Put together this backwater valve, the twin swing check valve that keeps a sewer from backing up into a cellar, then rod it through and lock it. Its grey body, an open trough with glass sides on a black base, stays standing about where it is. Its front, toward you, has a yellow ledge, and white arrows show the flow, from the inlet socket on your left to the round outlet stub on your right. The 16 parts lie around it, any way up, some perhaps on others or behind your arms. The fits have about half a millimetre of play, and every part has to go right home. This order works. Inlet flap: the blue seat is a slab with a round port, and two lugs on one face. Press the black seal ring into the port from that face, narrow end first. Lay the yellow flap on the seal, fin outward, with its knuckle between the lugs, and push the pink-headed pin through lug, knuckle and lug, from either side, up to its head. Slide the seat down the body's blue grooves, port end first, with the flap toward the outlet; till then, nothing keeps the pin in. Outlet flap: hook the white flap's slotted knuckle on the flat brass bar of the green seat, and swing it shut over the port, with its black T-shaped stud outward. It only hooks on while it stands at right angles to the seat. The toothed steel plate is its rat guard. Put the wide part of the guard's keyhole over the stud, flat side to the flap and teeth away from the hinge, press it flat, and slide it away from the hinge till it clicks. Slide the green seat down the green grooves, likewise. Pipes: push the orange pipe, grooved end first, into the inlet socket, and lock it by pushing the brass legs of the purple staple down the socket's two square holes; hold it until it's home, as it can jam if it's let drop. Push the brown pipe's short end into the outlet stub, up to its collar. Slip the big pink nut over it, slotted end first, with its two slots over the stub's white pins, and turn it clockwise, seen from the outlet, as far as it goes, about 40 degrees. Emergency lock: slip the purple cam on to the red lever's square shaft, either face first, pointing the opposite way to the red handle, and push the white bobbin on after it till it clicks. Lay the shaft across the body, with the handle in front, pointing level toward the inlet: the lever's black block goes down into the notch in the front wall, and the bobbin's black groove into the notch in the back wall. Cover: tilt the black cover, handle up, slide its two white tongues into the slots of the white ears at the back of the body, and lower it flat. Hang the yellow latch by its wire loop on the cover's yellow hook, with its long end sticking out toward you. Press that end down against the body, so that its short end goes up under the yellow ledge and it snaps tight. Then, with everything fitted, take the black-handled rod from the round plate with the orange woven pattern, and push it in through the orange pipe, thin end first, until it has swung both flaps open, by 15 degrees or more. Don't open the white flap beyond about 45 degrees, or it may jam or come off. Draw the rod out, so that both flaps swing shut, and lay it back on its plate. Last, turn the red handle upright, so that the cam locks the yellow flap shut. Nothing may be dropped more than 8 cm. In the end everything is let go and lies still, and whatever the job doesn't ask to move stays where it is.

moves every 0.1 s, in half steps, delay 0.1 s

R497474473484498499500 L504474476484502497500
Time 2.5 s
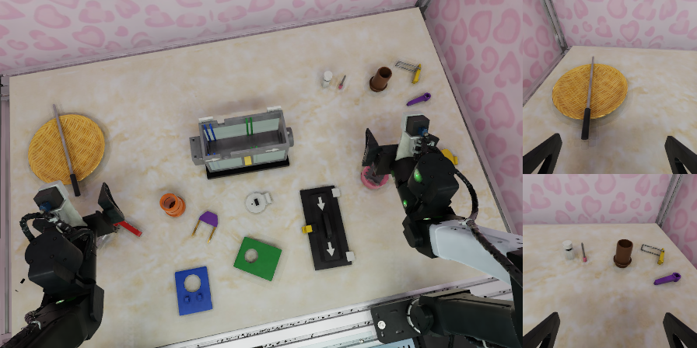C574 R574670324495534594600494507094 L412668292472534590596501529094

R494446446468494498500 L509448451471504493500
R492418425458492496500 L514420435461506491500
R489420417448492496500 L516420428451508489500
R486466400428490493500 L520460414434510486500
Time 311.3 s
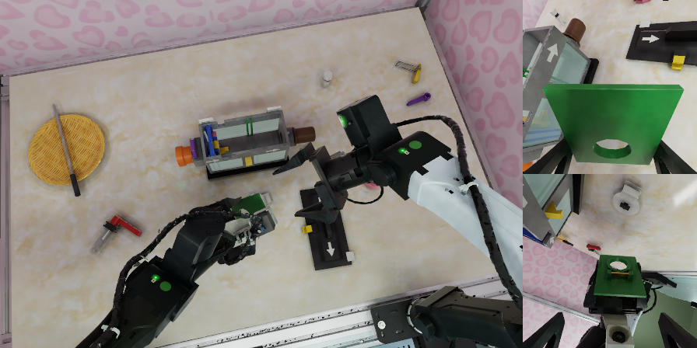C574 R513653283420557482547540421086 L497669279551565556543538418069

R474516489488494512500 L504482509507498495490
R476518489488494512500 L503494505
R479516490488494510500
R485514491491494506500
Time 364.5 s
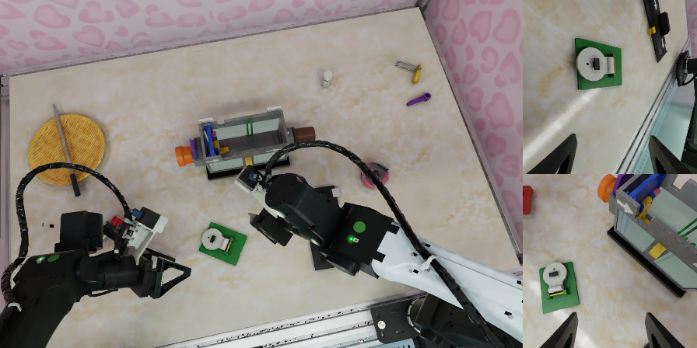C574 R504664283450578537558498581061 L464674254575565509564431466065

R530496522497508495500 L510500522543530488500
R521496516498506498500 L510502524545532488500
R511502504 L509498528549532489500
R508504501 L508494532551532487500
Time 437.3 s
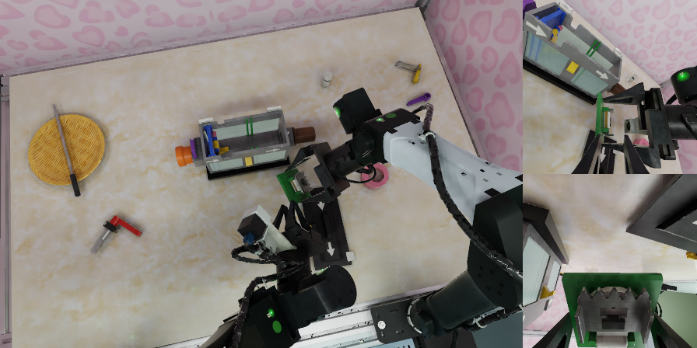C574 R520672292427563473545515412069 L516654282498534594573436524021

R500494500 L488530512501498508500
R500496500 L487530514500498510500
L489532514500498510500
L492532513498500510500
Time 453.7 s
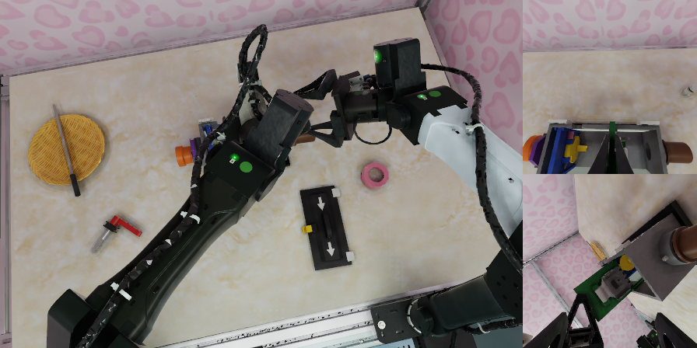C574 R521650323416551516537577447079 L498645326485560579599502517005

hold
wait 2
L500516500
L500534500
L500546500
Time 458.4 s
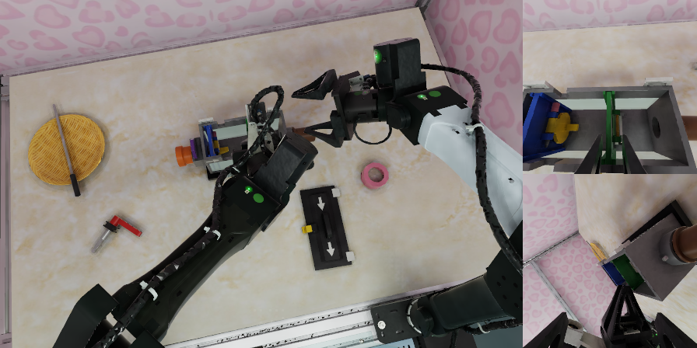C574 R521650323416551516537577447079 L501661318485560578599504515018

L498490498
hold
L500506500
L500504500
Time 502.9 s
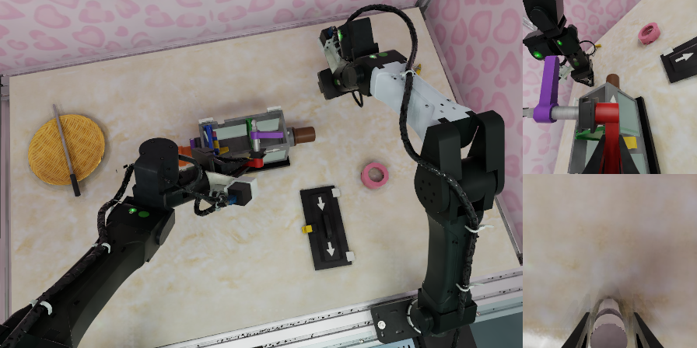C574 R547691364483589543592498540038 L498658302581539544509566426011

R495496505
R495496505
R495496503
R496498501
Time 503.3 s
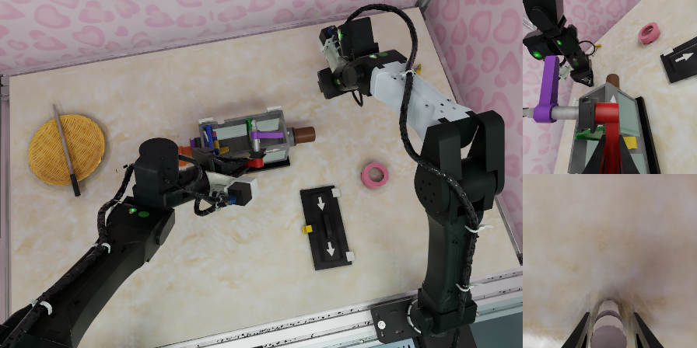C574 R547691365483588544592498540038 L498658302581539544509566426011

hold
hold
hold
hold
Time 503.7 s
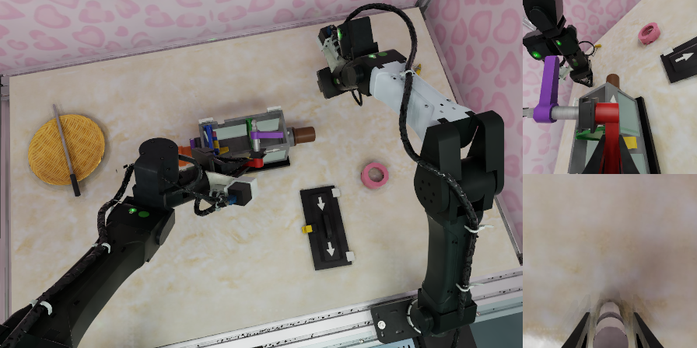C574 R546690365483588544591497541038 L498658302581539544509566426011

R500502498498500500472
R500500500498500500472
R500500500498500500485
R500502498498500500491
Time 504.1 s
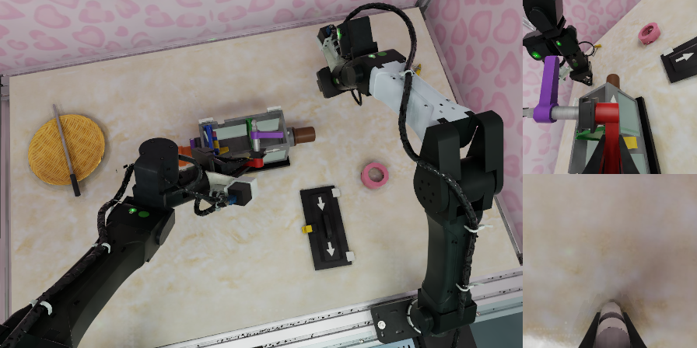C574 R546690365483588544591497541020 L498658302581539544509566426011

R503504494498500500491
R503504494498500500491
R503504494
R503504494
R501504494
R501502494
R501502494
R501502494
R501502496
hold
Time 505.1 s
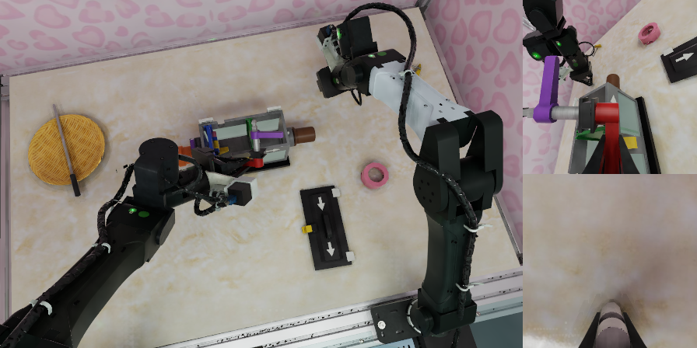C574 R546690365483588544591497541020 L498658302581539544509566426011

hold
hold
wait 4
R503484496 L501492496513498506491
R503466496 L501484494524496515491
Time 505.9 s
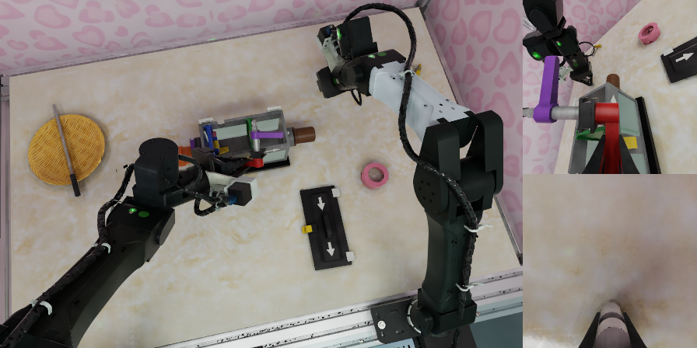C574 R546690365483588544591497541020 L498658302581539544508567426011

R494440487498494502490 L497482493531492520491
R488414475497490504490 L496482489535490521491
R484400479501488504490 L492484488531490518491
R470382478508482510490 L489490494531488518491
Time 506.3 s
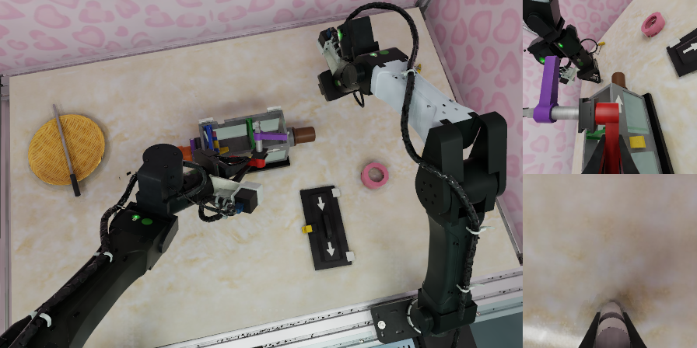C574 R547689361484591539590498543019 L498656302577539551504576435011

R458372474512476512490 L489494496531488518491
R453376467512472514490 L489494494531488518491
R453384459508468514490 L489498494531490518491
R454398451504468513490 L489500494534488516491
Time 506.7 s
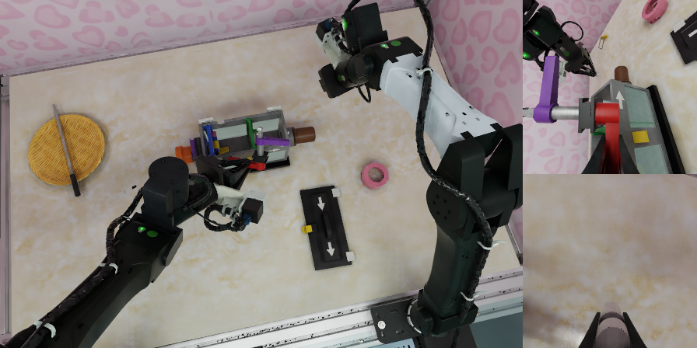C574 R543677357479590539587499550019 L498658301572539557499583444011

R455406447502468513490 L489502496534488516491
R453404445502468513490 L489512496536488517491
R453396445504468513490 L490520498536488517491
R453392446505468515490 L488532500534488516491
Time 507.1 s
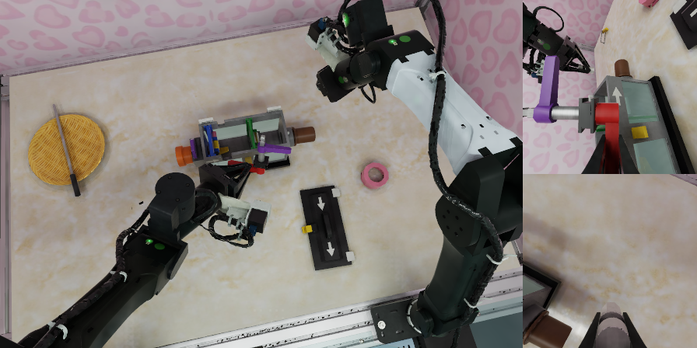C574 R538667349471590534579503561019 L498660300568536564493590456011

R451390446507468516490 L488548500532488516491
R448392441507466518490 L488552500532488516491
R446396439507466518490 L488546500532488514491
R443408433507462520490 L490534500532488512491
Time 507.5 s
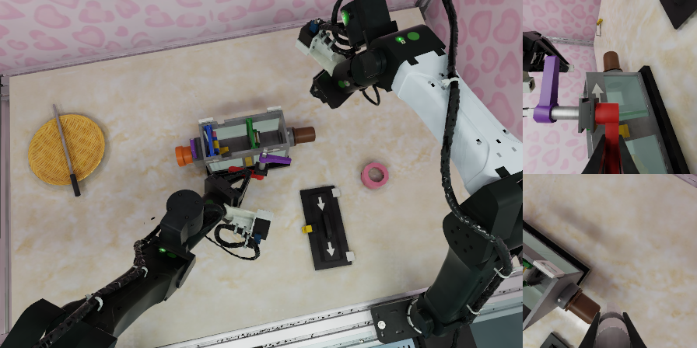C574 R532657339462589526568507573019 L498670299562533571485594469011

R442418428507458520490 L490524500533490510491
R452432440505464517490 L490510500527490507491
R449450434503462519490 L490498500522492504491
R449466425501460518490 L490488498514492501491
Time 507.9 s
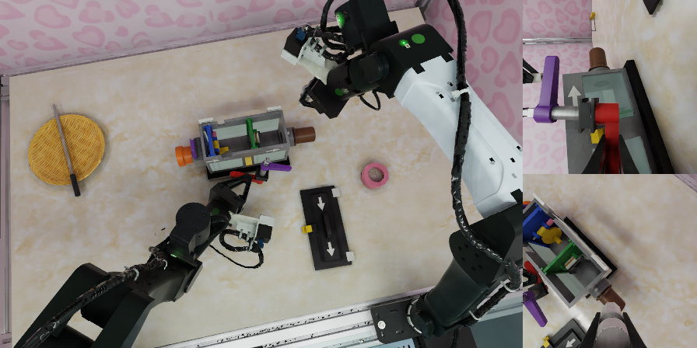C574 R525649330454586520554510584019 L498677300559529576479596480011

R455472435501466516490 L491488496510494500491
R452472432503464519490 L491496492504496499491
R449472434505462519490 L489502492
R452474438505464519490 L490506490
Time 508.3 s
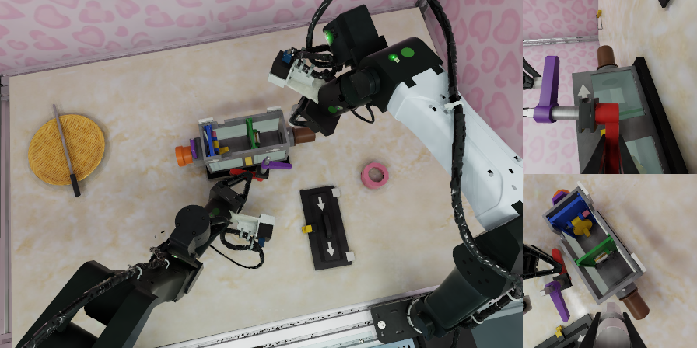C574 R519651319449585509539514591019 L498674300559524577480597485011

R451472446504466521490 L491506492
R456472453504470521490 L494502497
R461472460507474520490
R464470465507478520490
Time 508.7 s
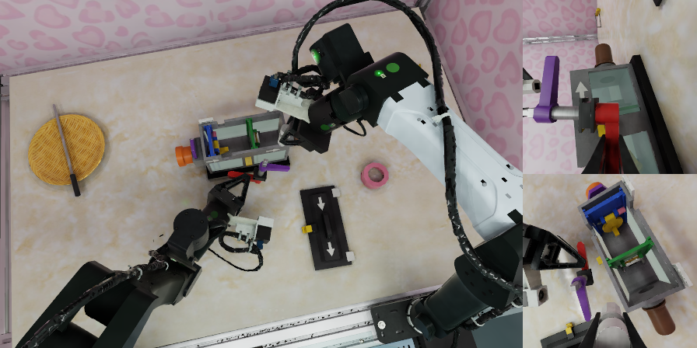C574 R514652310445584499525517595019 L497675300558524578480597485011

R470466476507482518490
R473464483507486518490
R474464485505488517490
R475466481505488517490
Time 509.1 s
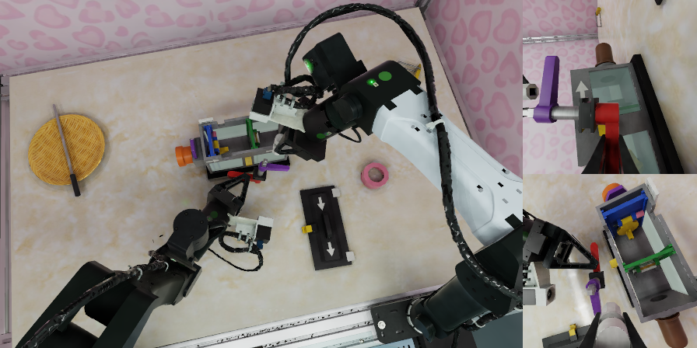C574 R512653307444582495517517597019 L496675300557524578480597485011

R473468479503486515490
R473468479503486515490
R475468481503488515490
R480468486503490515490
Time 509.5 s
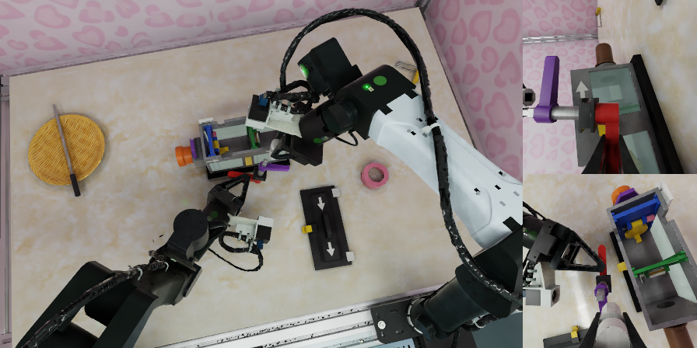C574 R510653304443582493513517598019 L497675299557524578480597485011

R483468491503492515490
R485466493504494513490
R485466493504496513490
R485466493502496513490
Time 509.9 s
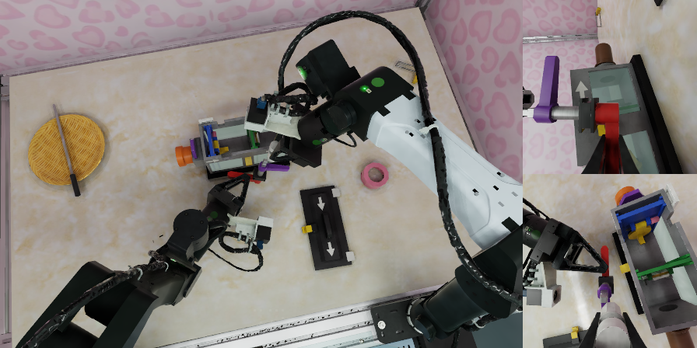C574 R510654303442581492511517598019 L496675299557524578480597485011

R485466493502496513490
R487470494502496513490
R490476498502498509490
R493484503503498507490
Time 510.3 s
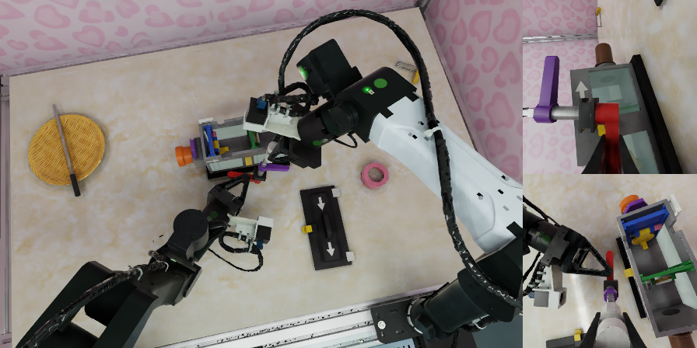C574 R508651302439579491509518598019 L496675299557524578480597485011

R497492506
R497496506
R499498506
R499498506
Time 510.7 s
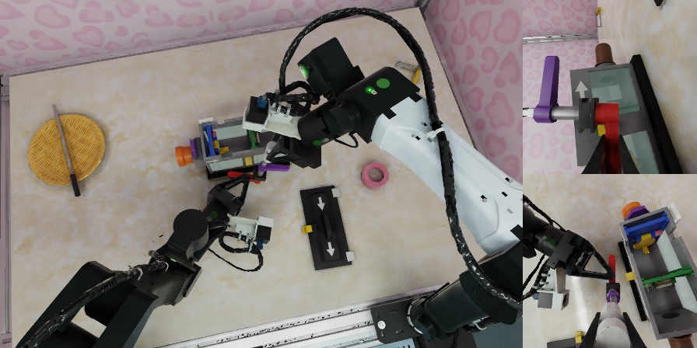C574 R508649302438578491508517598019 L496675299557524578480597485011

R501500504
R501502504
R502504502
R502504502
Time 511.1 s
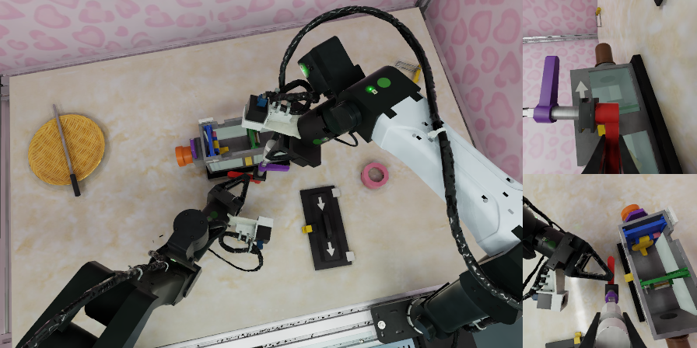C574 R507649302437577492507516598019 L496675299557524578480597485011

R502504502
R502504502
R502504502
R502504502
R502504502
hold
R500506500498504498490
R500508500496508497490
R500508500496508497490
R502508500496508497490
R502510498496506497490
R503510496497506495490
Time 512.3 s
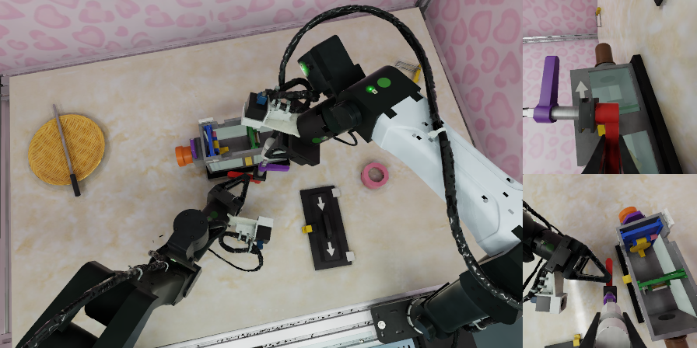C574 R507648303437577493509516598019 L496675299557524578480597485011

R505510495497504495490
R505510495497504495490
R505508495
R503504496
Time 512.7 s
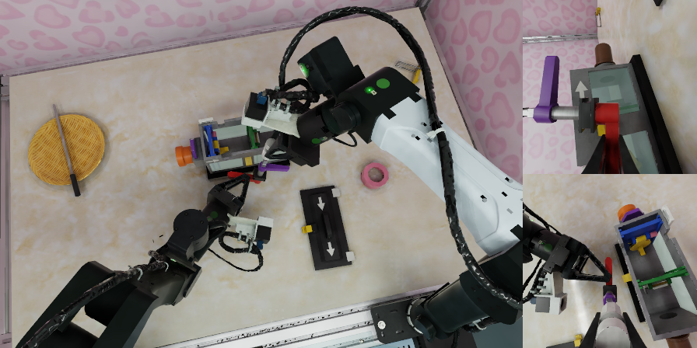C574 R507650303437578493511518598019 L496675299557524578480597484011

hold
R498496498
R498494498
R500494498
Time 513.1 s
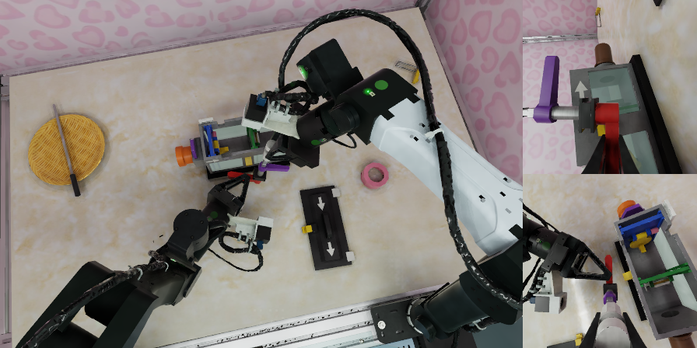C574 R507650303438578493512518598019 L496675299557524578480597484011

R500496500
hold
hold
hold
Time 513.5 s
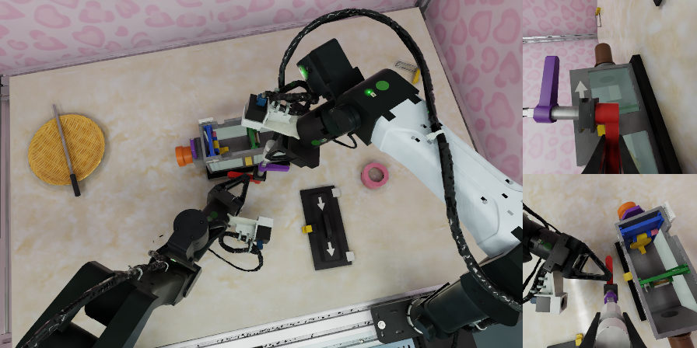C574 R507650303438578493512518598019 L496675299557524578480597484011

hold
R500506500
R498510498502500502490
R498514498
R496512499504502503490
R493504503
R493498503
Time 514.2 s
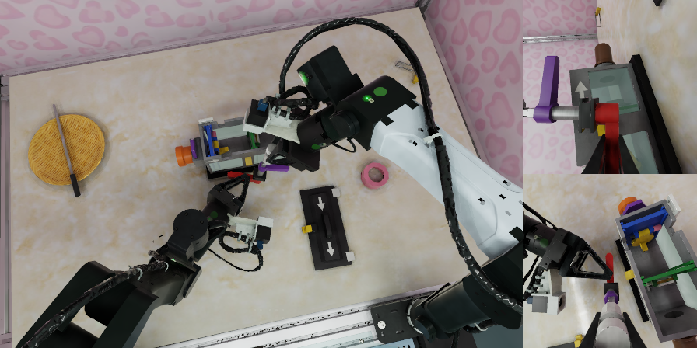C574 R508653302438578493512518598019 L496675299557524578480597484011

R495496503
R497498504
hold
hold
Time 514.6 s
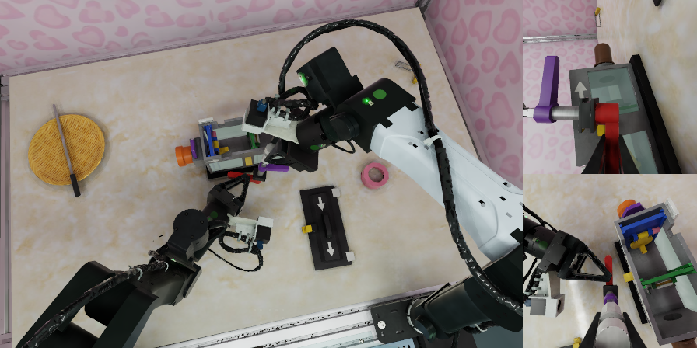C574 R507653302437578495512517598019 L496675299557525578480597484011

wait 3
R498504498
R496508497498498500490
R496510497
R496510499
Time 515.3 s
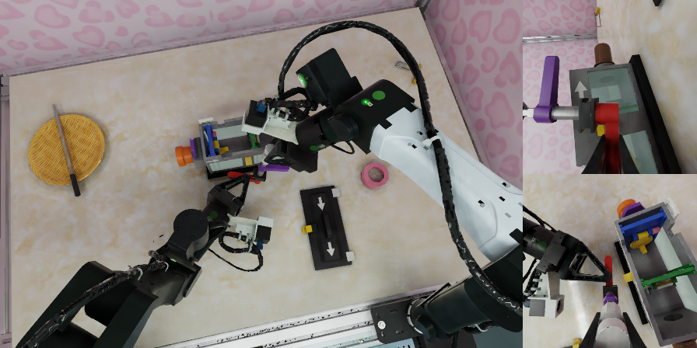C574 R507653302437578495512516598019 L496675299557525578480597484011

R496514499496498497490
R496516499
R496518499
R496520499494498497490
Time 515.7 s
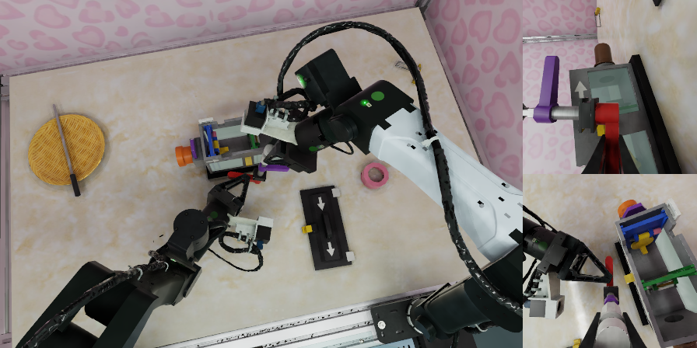C574 R506653302437578495512516598019 L496675299557525578480597484011

R498520500494498497490
R498520500494498497490
R498520500494498497490
R498520500494498497490
R498520500494498497490
R498520500494500497490
R498516500
R498510498 L500496502
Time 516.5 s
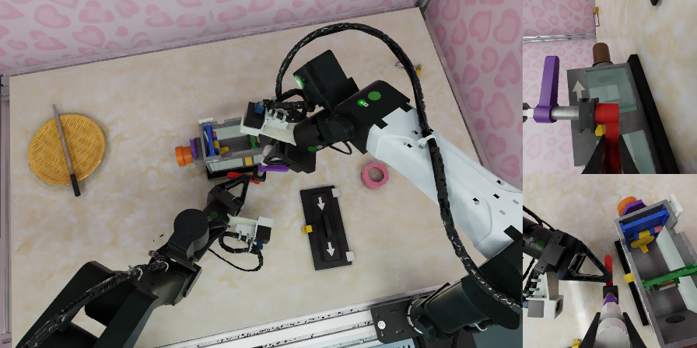C574 R506655302438578494512517598019 L496676299557525578480597483011

L500496500
R500496498
R500496498
R500496498
R500496500
R500496500
R500496500
R500496500
R500496500
R500496500
R500504498 L500496500
R500510498 L502492502502500498491
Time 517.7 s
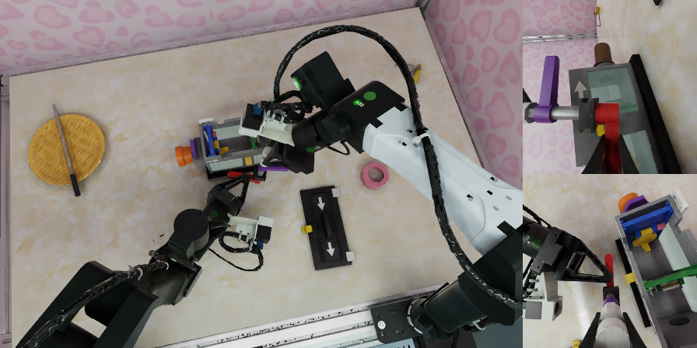C574 R506656302438578493512518598019 L496675299557525578480597484011

R501516496 L504486503505500497491
R501522494498498500490 L503480505507500497491
R501524492 L503474505509500496491
R503522493499500496490 L505474507509500496491
R503522493 L505472507509500496491
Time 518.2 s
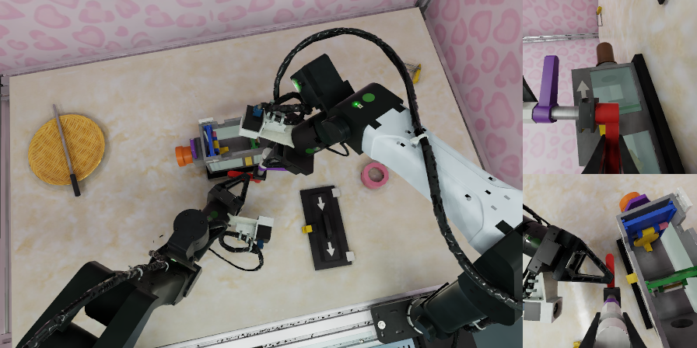C574 R506657301438578492511519598019 L496675300557524579480597485011

R505522493 L505472505509500496491
R505520493 L505472505509500494491
R505522493 L505472505509500494491
R505518495499500496490 L506480503507500495491
R505516497500500498490 L504486503505500497491
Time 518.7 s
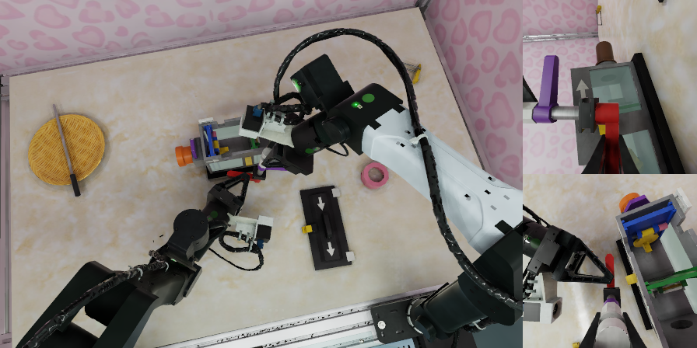C574 R506657301438578492511519598019 L496675300556524579480597485011

R507514497 L504488501
R506510499 L504494499502502498491
R504506499500500498490 L502498498500502500491
R504504501 L503502496
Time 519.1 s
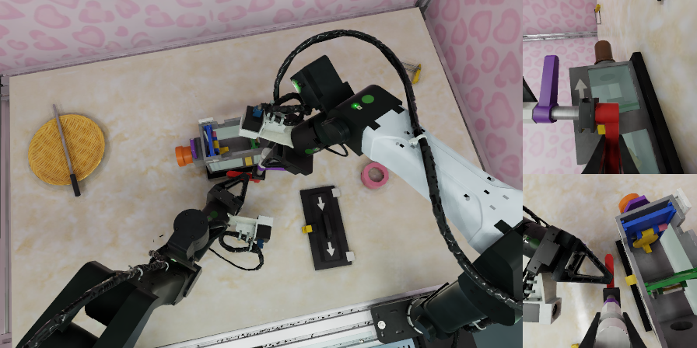C574 R505657302437577493511518598019 L496675300556524579480597485011

R504504501 L503502496
R504504501 L503502496
R504504501 L503502496
R504504501 L503502496
R504504501 L503502496
R504504501 L502502498
R504504501 L503502496
R504504501 L503502496
R504504501
R504504501
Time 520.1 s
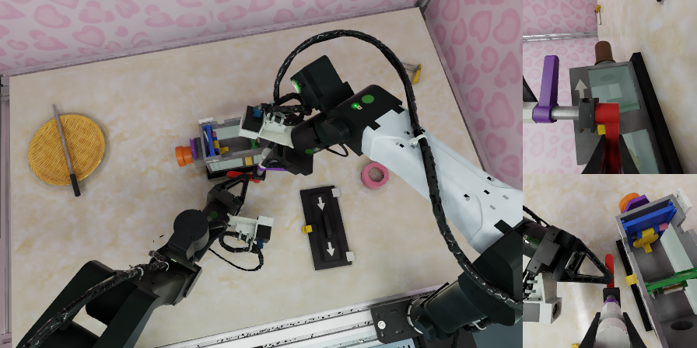C574 R505658301437578492511518598019 L496675300556524579480597485011

R504504501
R502504500
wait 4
R500500502500500500516
R500500500500500500516
R500500500500500500511
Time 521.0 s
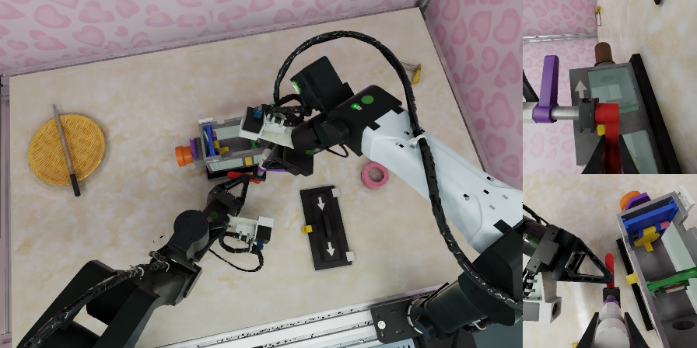C574 R506658301438578492511519598028 L497675299557523579481597486011

R496496499 L496512499493498503491
R496494501 L494518499491498504491
R496494501 L494518499491498504491
R500490502 L494518499491498504491
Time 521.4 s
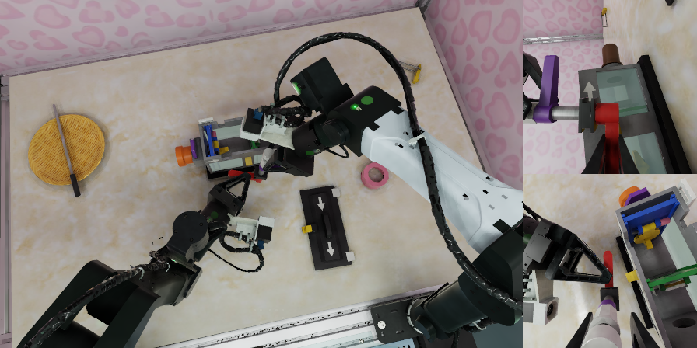C574 R506659301439579492511519598034 L497673300558521579482598488011

R502484502501500504500 L496514501493498505491
R508476501 L496506501
R514468503503500505500 L497500504
R529446505 L497494504
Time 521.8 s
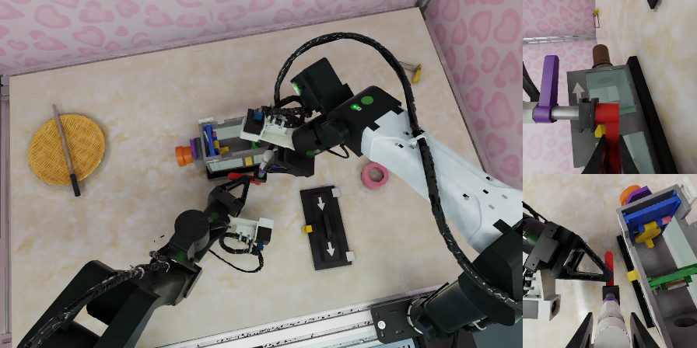C574 R507659301439579492511519598034 L497676299557526578479596483011

R542424506501498504500 L499490506
R532424504503498507500 L499490506
R514436499502496509500 L499492504
R503460486501494508500 L501494504
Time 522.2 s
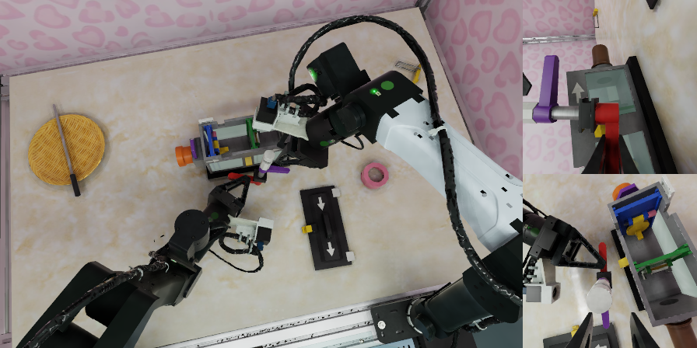C574 R512655304440580493513519597034 L497676299557526578479596483011

R496470487501496508500 L502494502
R493470493502496509500 L502494502
R493470495502498509500 L500494502
R493470495502498509500 L500496502
